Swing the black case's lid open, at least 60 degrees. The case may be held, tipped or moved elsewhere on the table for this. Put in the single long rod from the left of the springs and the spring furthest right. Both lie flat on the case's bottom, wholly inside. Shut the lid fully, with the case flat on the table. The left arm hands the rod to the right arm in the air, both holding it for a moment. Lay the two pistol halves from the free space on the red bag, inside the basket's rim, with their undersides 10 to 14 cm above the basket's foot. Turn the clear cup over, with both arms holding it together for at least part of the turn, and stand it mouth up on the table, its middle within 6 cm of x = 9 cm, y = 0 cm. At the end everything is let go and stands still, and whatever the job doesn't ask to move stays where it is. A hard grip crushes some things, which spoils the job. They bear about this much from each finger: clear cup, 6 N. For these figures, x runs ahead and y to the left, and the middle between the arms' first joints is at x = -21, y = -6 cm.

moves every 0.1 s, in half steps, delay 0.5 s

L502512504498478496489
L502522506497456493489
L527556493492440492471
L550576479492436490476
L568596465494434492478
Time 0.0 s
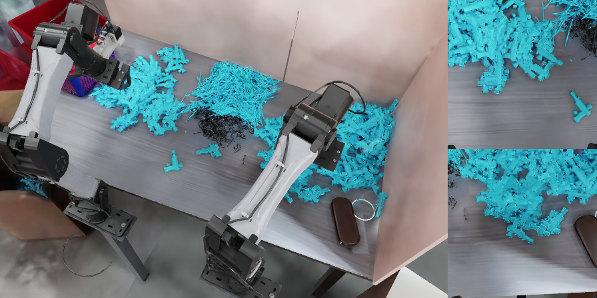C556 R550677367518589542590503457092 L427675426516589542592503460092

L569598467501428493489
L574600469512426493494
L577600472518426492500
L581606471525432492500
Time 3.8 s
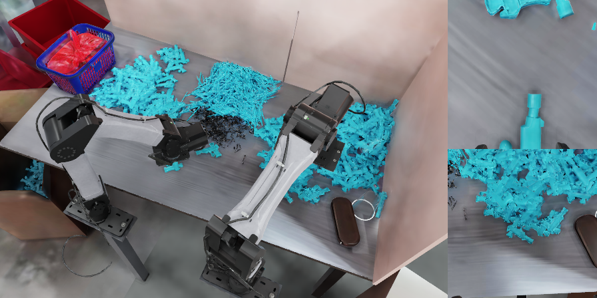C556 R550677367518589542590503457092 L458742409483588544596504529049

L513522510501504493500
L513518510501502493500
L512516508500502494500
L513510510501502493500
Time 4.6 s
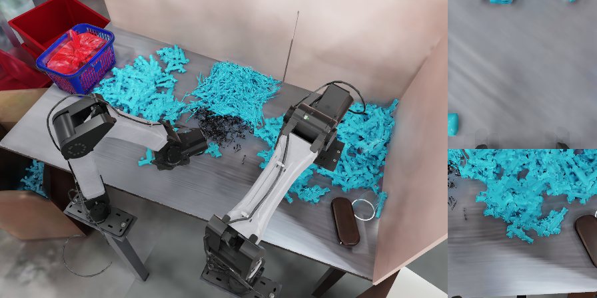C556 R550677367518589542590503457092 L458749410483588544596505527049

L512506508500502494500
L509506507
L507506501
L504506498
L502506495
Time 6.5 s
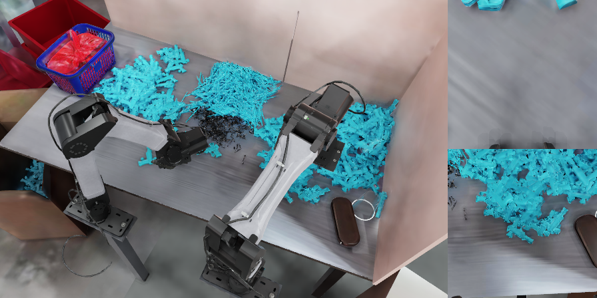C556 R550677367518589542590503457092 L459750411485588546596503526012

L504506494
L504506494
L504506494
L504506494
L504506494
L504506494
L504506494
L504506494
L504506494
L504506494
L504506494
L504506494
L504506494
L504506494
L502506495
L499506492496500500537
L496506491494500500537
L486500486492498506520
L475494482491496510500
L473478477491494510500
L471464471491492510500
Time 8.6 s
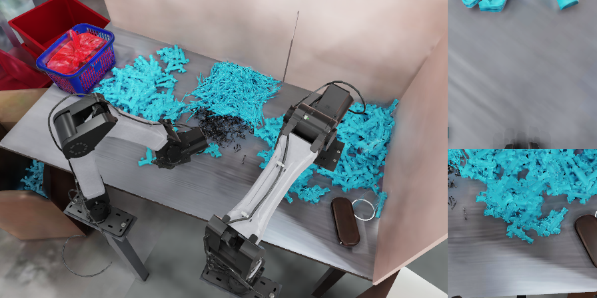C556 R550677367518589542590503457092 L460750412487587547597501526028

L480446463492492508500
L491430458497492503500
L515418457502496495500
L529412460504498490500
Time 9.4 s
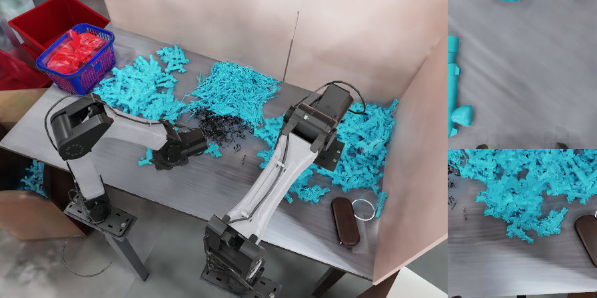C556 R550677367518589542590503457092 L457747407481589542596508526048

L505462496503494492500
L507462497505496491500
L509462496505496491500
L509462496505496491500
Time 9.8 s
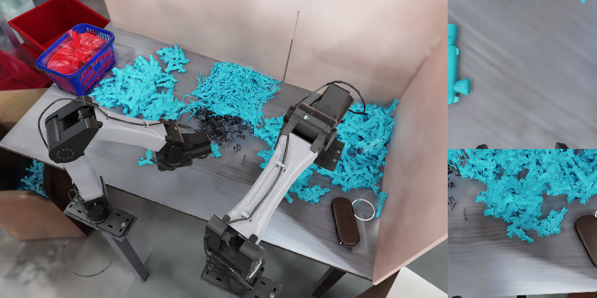C556 R550677367518589542590503457092 L461740403484589543597506524048

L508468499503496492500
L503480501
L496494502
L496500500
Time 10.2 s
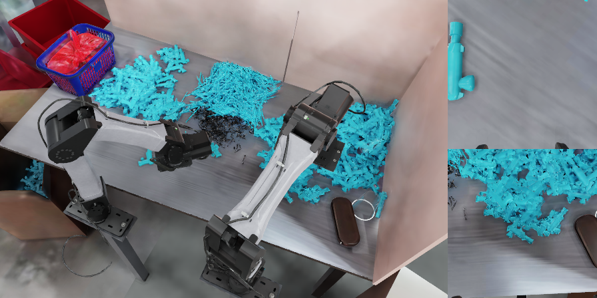C556 R550677367518589542590503457092 L461739402483589543597506525048

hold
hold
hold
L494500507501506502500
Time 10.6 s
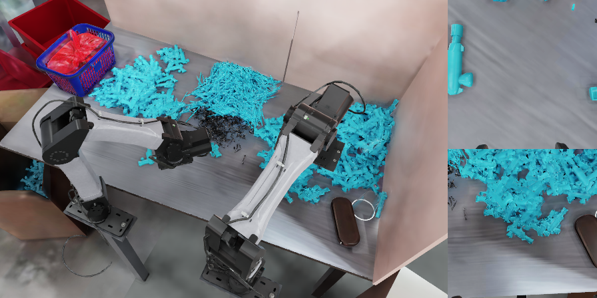C556 R550677367518589542590503457092 L462735402486589544596502527048

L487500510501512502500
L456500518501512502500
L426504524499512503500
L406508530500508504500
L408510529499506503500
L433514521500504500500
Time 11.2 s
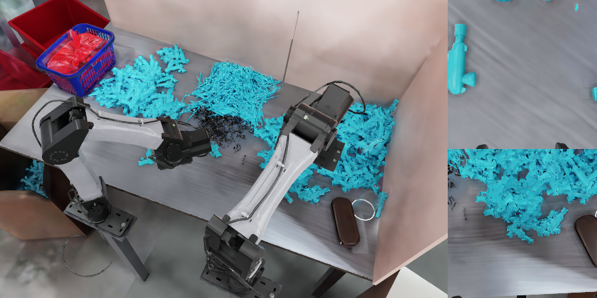C556 R550677367518589542590503457092 L462735401486589544596502527048

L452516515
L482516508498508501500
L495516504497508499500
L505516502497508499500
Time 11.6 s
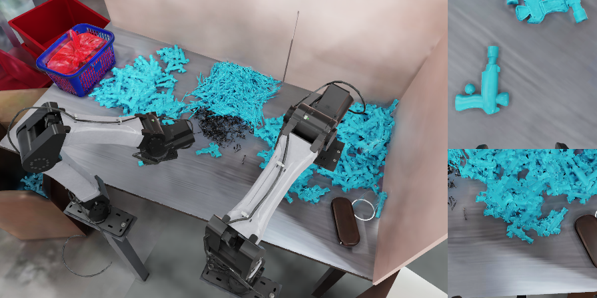C556 R550677367518589542590503457092 L447733406486588545596502527048

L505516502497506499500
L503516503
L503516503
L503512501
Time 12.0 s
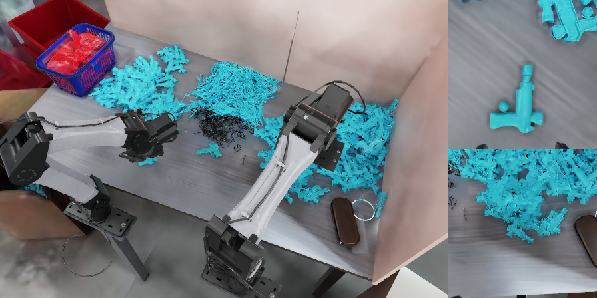C556 R550677367518589542590503457092 L440733407484588545596503528048

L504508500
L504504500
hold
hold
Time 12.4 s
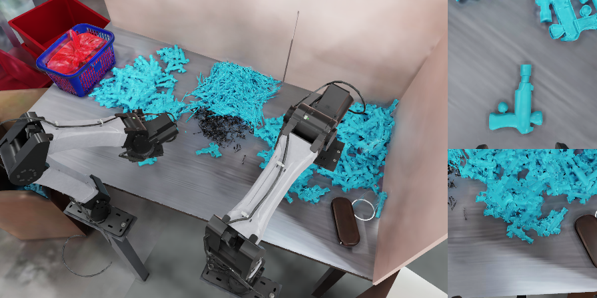C556 R550677367518589542590503457092 L441733407485588545596503527048

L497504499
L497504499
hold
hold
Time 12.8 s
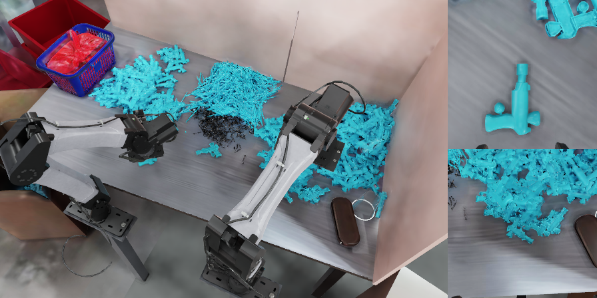C556 R550677367518589542590503457092 L441734407487589545597502525048

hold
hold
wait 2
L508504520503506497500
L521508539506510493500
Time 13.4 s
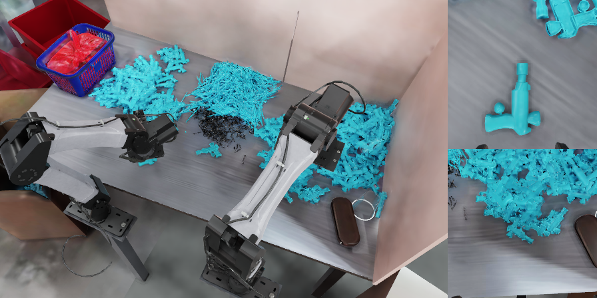C556 R550677367518589542590503457092 L441735407486589544597502525048

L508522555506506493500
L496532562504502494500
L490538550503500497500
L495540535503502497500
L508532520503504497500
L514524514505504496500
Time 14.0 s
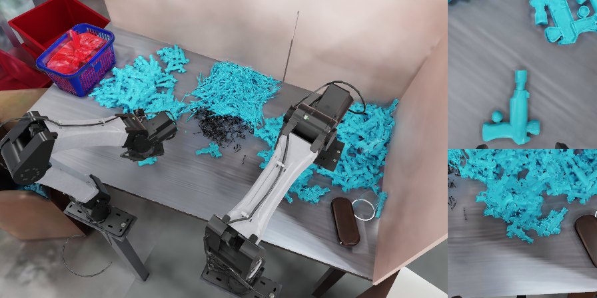C556 R550677367518589542590503457092 L441736411487588545597501525048

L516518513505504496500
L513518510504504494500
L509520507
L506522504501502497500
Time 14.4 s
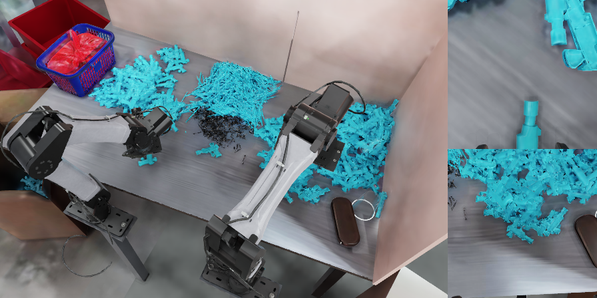C556 R550677367518589542590503457092 L437744416485589543596503527048

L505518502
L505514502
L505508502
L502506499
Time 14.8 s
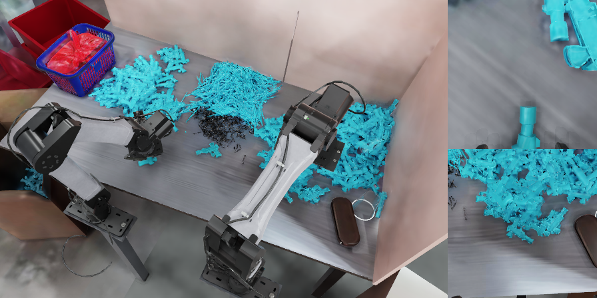C556 R550677367518589542590503457092 L437748417486589544596502526048

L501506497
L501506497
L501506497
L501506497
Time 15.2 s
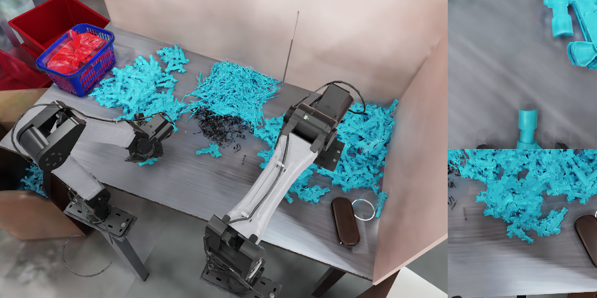C556 R550677367518589542590503457092 L438750417486589544596502526048

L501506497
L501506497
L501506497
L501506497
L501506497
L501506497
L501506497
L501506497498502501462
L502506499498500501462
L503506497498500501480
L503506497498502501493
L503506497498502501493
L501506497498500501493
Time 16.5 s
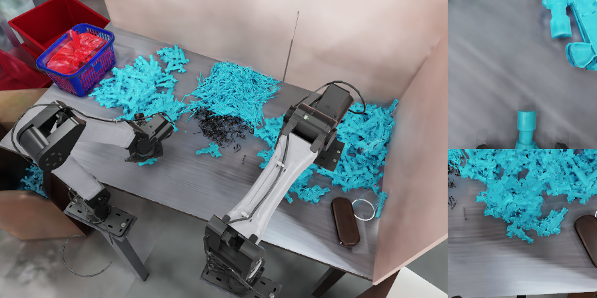C556 R550677367518589542590503457092 L438750418486588545596502526039

L501506497
L501506497
L503506497
L503506497
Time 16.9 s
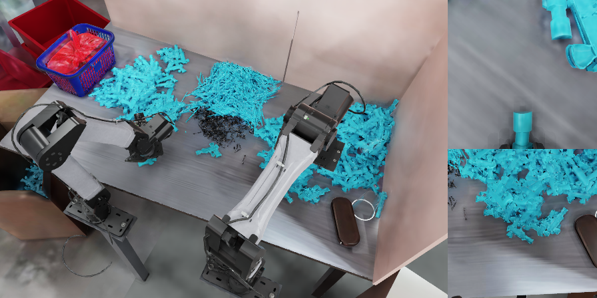C556 R550677367518589542590503457092 L438750418486588545596502526018

L501506497
L501506497
L501506497
L501506497
L501506497
L501506497
L503506497
L491496484490506506490
L480484474482512514490
L473448492482514510490
L469410513484512504490
L459374552494506496490
L455360575501506491490
L443366587505506491490
L437374589506508493490
L430388592507510495490
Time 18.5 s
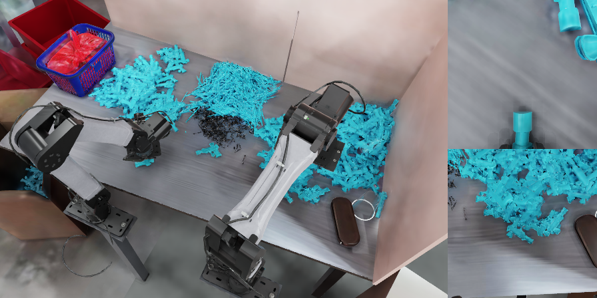C556 R550677367518589542590503457092 L435748417484590540597507523018

L426398598507510497490
L419418601506508498490
L416426604506508500490
L415422613512508502490
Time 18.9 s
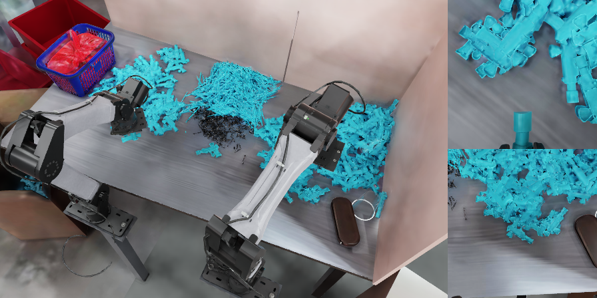C556 R550677367518589542590503457092 L423727432487590542596501529018

L414416620517508504490
L412428623519508505490
L410442622518506506490
L410466617513506505490
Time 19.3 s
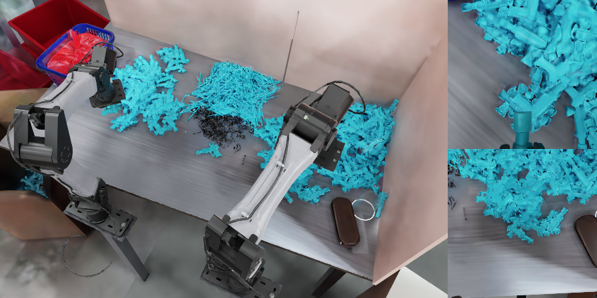C556 R550677367518589542590503457092 L409716447486588544595499532018

L408478618511506506490
L408484616511506506490
L406486617509504505490
L408482616510504504490
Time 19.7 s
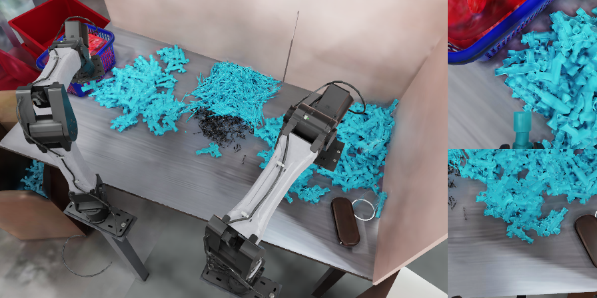C556 R550677367518589542590503457092 L391708466483586548594499535018

L411478615512504504490
L435476590512504504490
L455472569512504504490
L485476537507504501490
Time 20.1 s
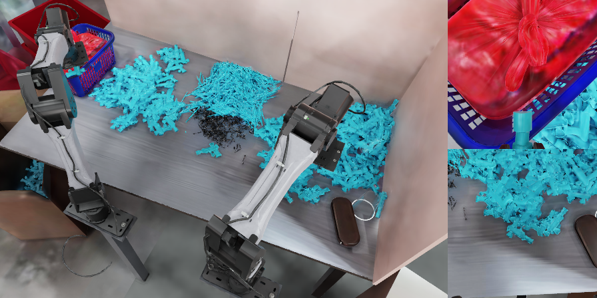C556 R550677367518589542590503457092 L372709486479584550593502537018

L500476520506506500490
L507480506504506498490
L507482506504504498490
L505480507506504500490
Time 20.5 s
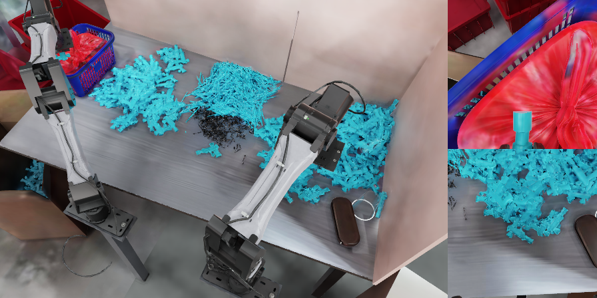C556 R550677367518589542590503457092 L358709501476581554592502538018

L506480508506504500490
L504480509506502500490
L501480508506502500490
L500484506
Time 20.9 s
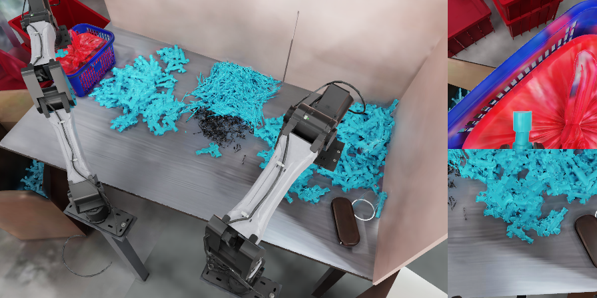C556 R550677367518589542590503457092 L356709504476580555593502537018

hold
hold
hold
hold
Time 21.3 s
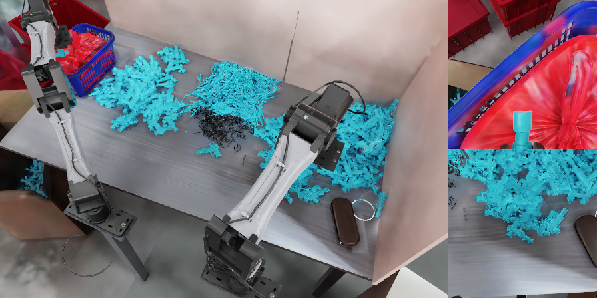C556 R550677367518589542590503457092 L357707504477580556593502536018

hold
hold
hold
hold
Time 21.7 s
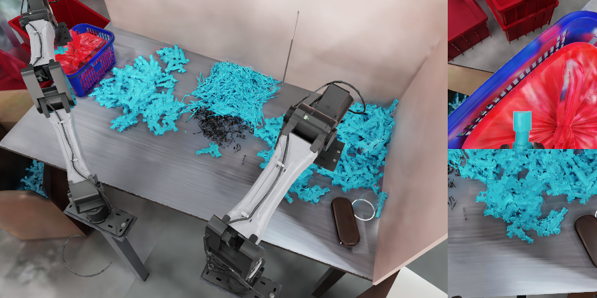C556 R550677367518589542590503457092 L357706505477579557593501536018

L500508500
L499514503
L501532502498500501490
L502550499496500500490
L503562497493500499490
L503550497496500500490
L503530501
L502524499501500502490
L501508502
L500492504506500504490
L502492504505500502490
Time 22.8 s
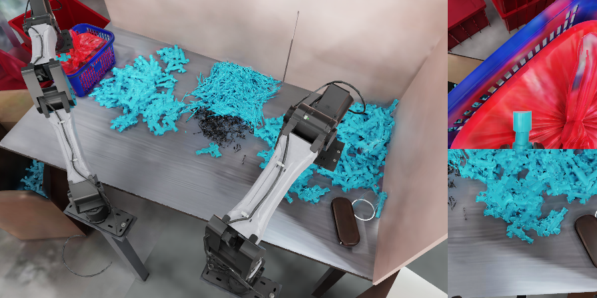C556 R550677367518589542590503457092 L357714503479582553593501536018

L501492502
L503492501
L503492501
L503494501503500503521
